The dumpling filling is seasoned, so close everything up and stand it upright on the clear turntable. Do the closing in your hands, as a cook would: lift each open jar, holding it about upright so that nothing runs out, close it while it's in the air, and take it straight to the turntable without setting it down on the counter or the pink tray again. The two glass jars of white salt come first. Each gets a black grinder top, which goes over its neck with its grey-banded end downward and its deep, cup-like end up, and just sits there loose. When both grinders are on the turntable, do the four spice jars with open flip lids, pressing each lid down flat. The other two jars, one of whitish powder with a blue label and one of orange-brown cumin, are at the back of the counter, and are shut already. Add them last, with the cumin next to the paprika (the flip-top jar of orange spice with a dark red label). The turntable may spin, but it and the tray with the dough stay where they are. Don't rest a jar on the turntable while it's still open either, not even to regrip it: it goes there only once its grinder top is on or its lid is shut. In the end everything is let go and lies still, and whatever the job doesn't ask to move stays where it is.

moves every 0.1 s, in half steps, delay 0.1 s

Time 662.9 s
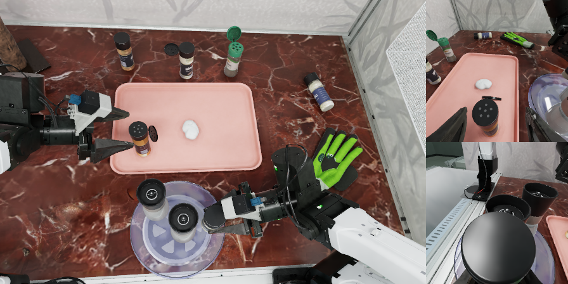C563 R508653280407530481478493597037 L468644324593531522522502403065

R501524476488494497490 L453548510506496494500
R503524474486494497490 L458546508506496494500
R503520474488494497490 L470532503506498496500
R505518474488494497490 L478526501506500496500
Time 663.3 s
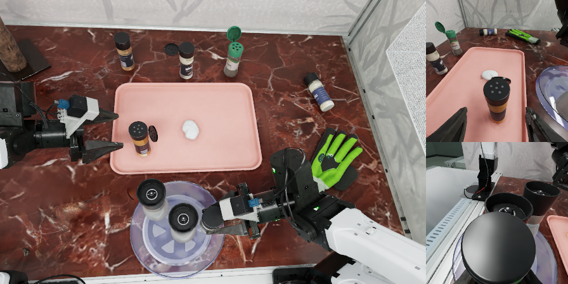C563 R507654279407530481478493597037 L461650327592529525526502403065

R505518474488494495490 L482522499504500498500
R507518472488494495490 L482524497500498498500
R507520472486494495490 L484522497
R509520472486494495490 L484520495500498500500
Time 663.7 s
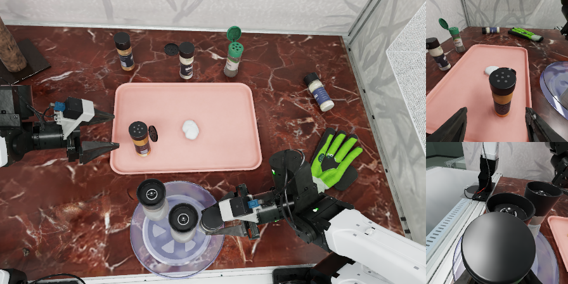C563 R507655279407530480478493597037 L458653328592528527527502404065

R509518472488494495490 L486522495498498500500
R507518472488492495490 L486522495
R507518472486492495490 L486522495496498500500
R507518472488492495490 L490516494
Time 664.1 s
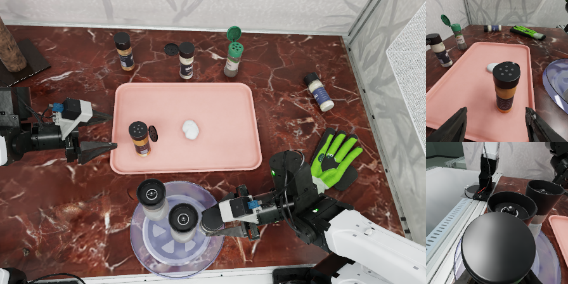C563 R507655279407530480477494597037 L457656329592528527528501404065

R509518474488492497490 L492510494
R509516474488492497490 L494506492
R507514476488494497490 L494506492
R505506480492494498490 L494506492
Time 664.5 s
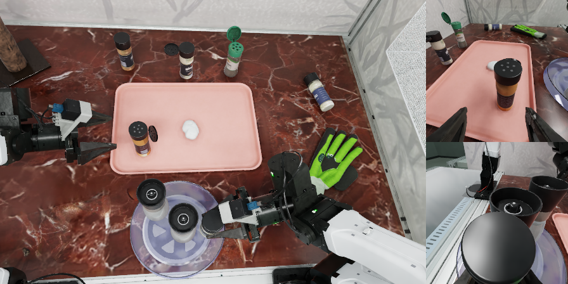C563 R508657278407530479477497597037 L456657329592528528529501404065

R503502486494496500490 L494506492
R502498492 L496506492
L498506492
L500504492
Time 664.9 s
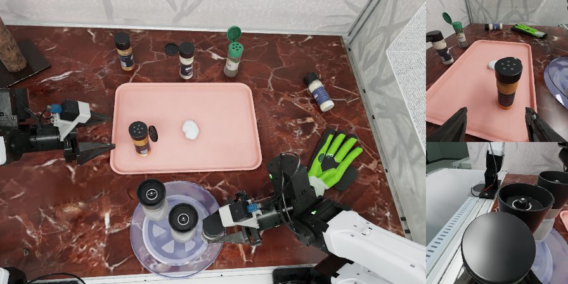C563 R508657275408530476475500597037 L456657329592528528529502404065

L500502496
hold
hold
hold
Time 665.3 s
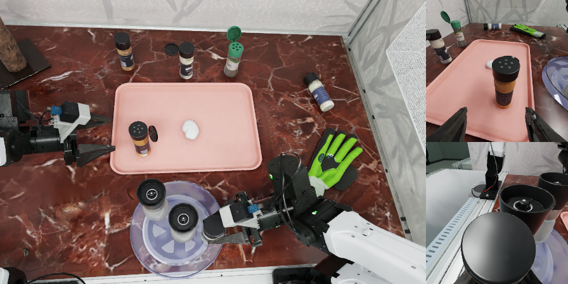C563 R508657275408530475474500597037 L456657328592528528529501404065

hold
R500510504506496504490 L528504509504508500500
R502518506512492511490 L557508519510518500500
R500518506510492510490 L553506521510518500500
R500520506508496506490 L565508521510522500500
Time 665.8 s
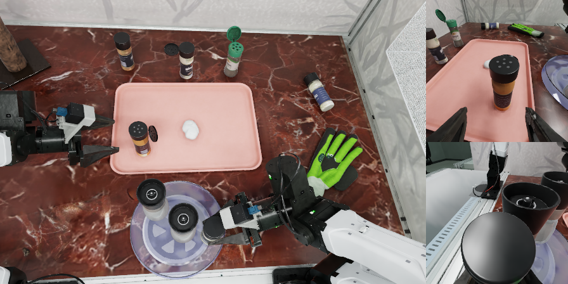C563 R508659275408529473472500596037 L459660328593528523524500403065

R496518506508498504490 L567508519510522498500
R496516506506500502490 L559510517508520498500
R498516504502500500490 L562512509506520500500
R500512504502502500490 L556510509506518500500
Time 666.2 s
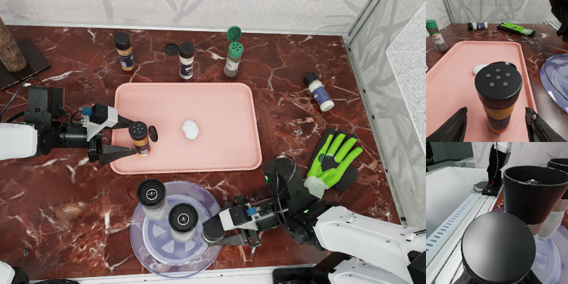C563 R508663275408529472471500596037 L469664329595528513513500401065

R498504506502502500515 L536508506504512500460
R498498506500502500515 L516510499500506500460
R500500506498502498514 L504504498500502500460
R502506502 L504502500500502500464
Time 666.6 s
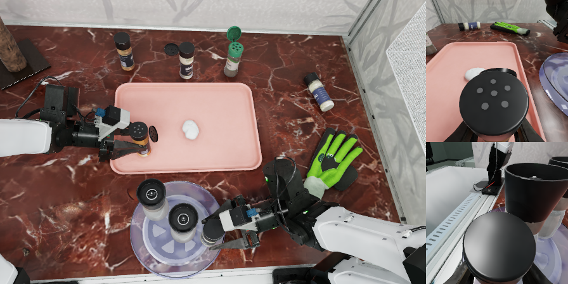C563 R508663275408528473471499596051 L473665329596528507508500400037

R512502501494504496500 L504502500500502500464
R522496499492508496500 L504502500500500500463
R534482504492514496500 L504502500
R542474504492516498500 L504502500
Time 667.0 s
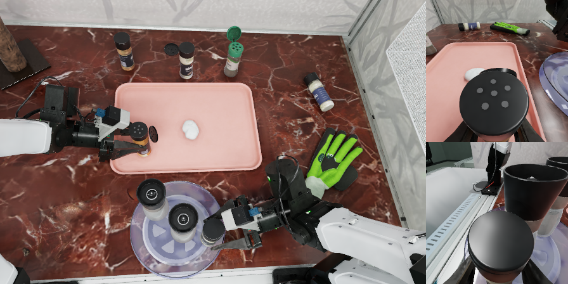C563 R510662275408528475473500596051 L473665329596528507507501400037

R544472506494518498500 L504486498498502500490
R542470506492516496500 L504468496498502498490
R538470508494516496500 L504450496
R535468512496518496500 L502434496498502498490
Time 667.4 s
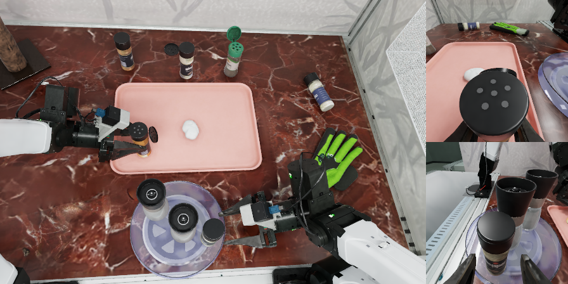C563 R516656277405527485484498599051 L473665329596528507507499400037

R539476532496526496495 L504410504504500498490
R542480552498534494495 L503396514510498498490
R534484554498530494500 L503406514510498498490
R519480563502530494478 L511418519508488500490
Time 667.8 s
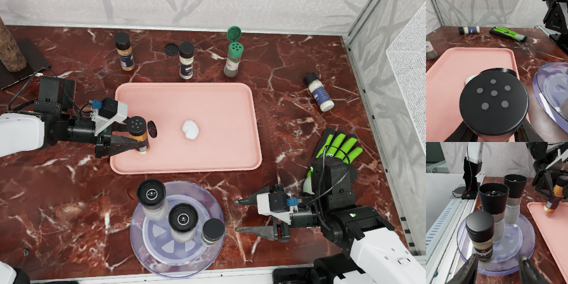C563 R523652284404528501500496600047 L473657329596528507507498400037

R507476574506532494478 L521428523508478504490
R504474582508534494488 L525434527508474504490
R499470596508544496482 L537438532512466503490
R497468604506550498482 L540442538512456501490
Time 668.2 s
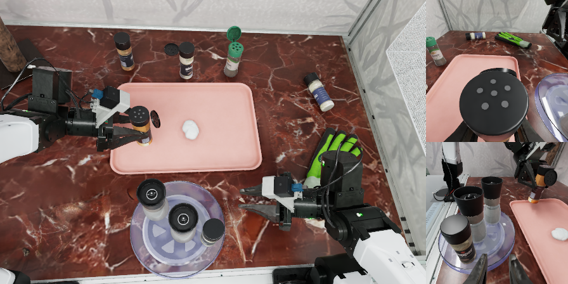C563 R524649292405529514513494599020 L476649330595529513514499401037

R496470594504546500492 L534452536512458501490
R495464596504548504496 L538448538512454497490
R493460600504550506500 L540442540514450495490
R493458598504548508500 L538446534512450493490
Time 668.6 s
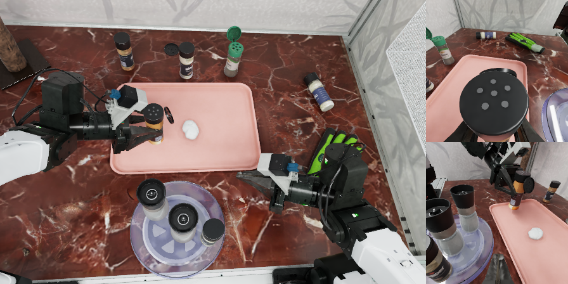C563 R522645303409528531530493595000 L483648331591532527529498404037

R489446602507550512500 L541446526512454493490
R487430608513554517500 L535448526512454491490
R487424600515548517500 L527450523512458491490
R479438595515546517500 L523450521512466491490
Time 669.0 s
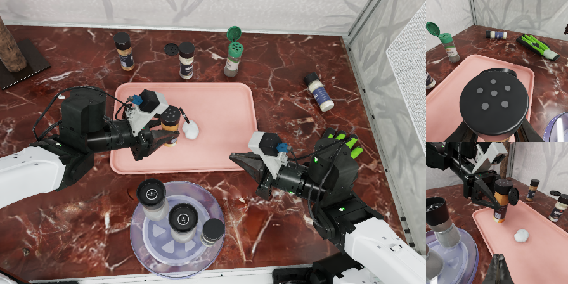C563 R519643312415526545546496589000 L491649330585534540543497410037

R474454587511540517500 L517448523514472491490
R468464577509534516500 L515446523516476491490
R477464569511532515500 L513448521516480491490
R485462553513524513500 L511448517516484491490
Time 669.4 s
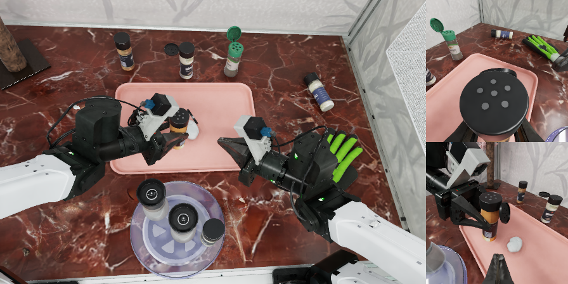C563 R513643320420525554556500583000 L495649330581535546551496414037

R488466541512518509500 L509446516516488491490
R491474532508512506500 L507446514516490491490
R491480528506508504500 L507446514517492489490
R491484526506508504500 L509446512517494489490
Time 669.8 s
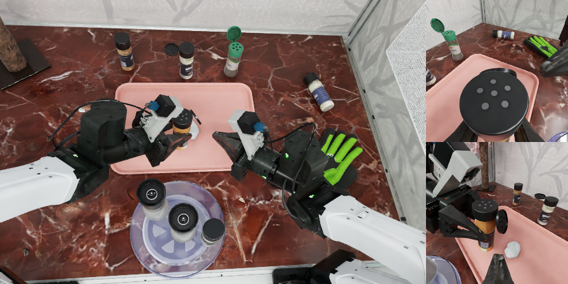C563 R511643323422524558559500581000 L497649329580535548552497415037

R489488524506506502500 L509444512517494489490
R489488522506504502500 L511444513517494489490
R491484522506506502500 L509444512517494489490
R493478522508506504500 L507444514517494489490
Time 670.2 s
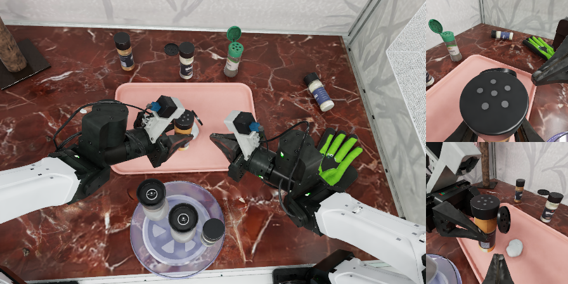C563 R510646323422526556559502581000 L497649329581535548552497415037

R495474522510508504500 L505446516518494491490
R497474524510508504500 L505444516518492491490
R497474524510508504500 L505446516516492491490
R497474524508508504500 L505446516517494489490
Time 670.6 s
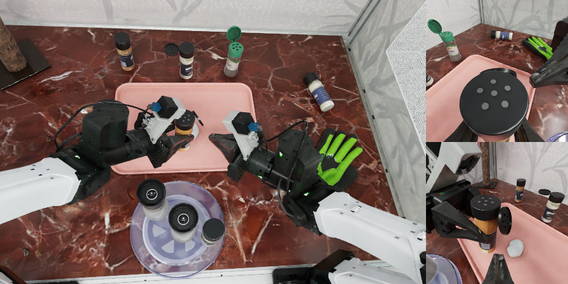C563 R509646323421526556558502581000 L498649329581535548552497415037

R497478520508506504500 L503446516517494489490
R499484512506506502500 L501452514514496491490
R502494506 L502464510510496494490
L502478506506498496490
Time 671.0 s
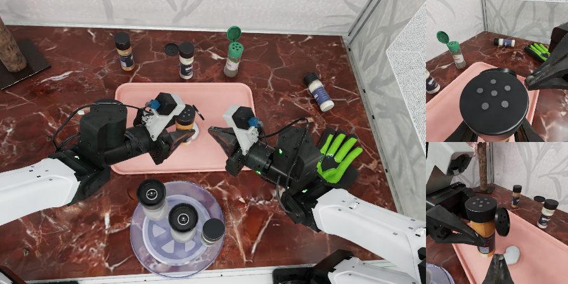C563 R509643326422522559560500580000 L498644330581529551554500416037

L502494502
L500504498
L500508498
L500508498
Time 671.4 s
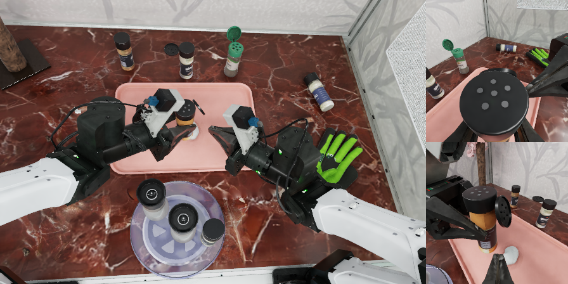C563 R509643326423522560561500579000 L498641331581527553555501416037

L500506498
L500506498
L500506498
L500506498
L500506498
L500506498
L500506498
L500506498
L500506498
L500504498
L500504500
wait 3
R485494515 L500502498
R471488531504500500500 L502502498
R456492538
R452508538498500498500
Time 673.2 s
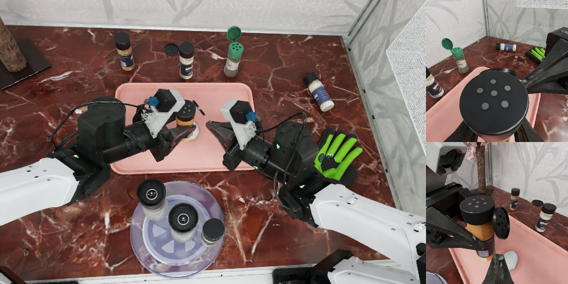C563 R506640329423521560561499579000 L498642331581527553554501416037

R463498522496500496500
R471480513496498498500
R492466508500496500500 L500504498
R504460508504494502500 L500506496
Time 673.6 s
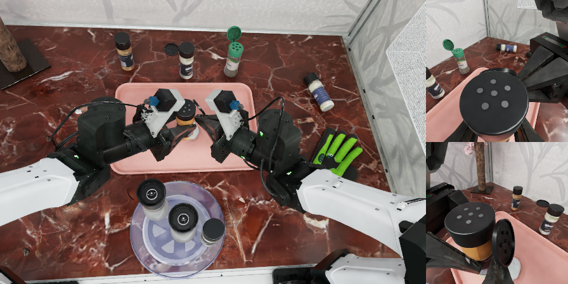C563 R501642332423526558561500580000 L498641331580526554555502417037

R515450513508496502500 L500508494
R521444515510494504500 L500510494496504502490
R515438513510496504500 L500510496
R508440508508494504500 L500508496
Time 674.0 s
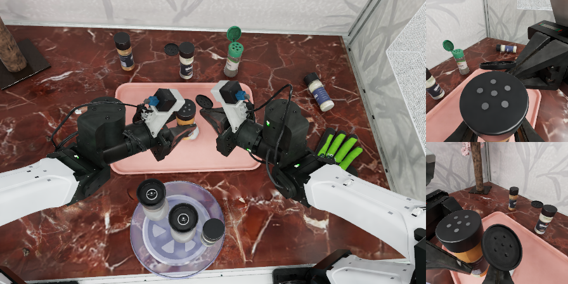C563 R504637335424526559561500579000 L499641331581527553554501416037

R502458500502496500500
R500470496498498498500 L498498506
R498476494 L498498506
R494474494498502498500 L498498506
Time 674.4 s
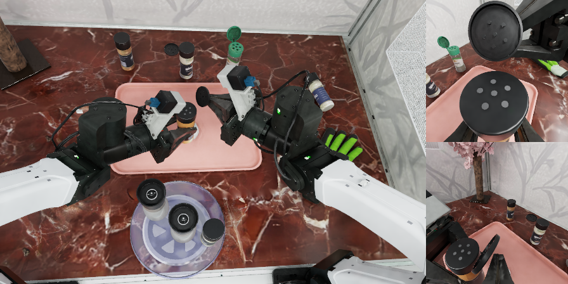C563 R505628336423522559561499579000 L499642330581528551553500415037

R490476494 L498496504
R482478489 L500496504
R473486487500502500500 L500496502
R469492489 L500496502
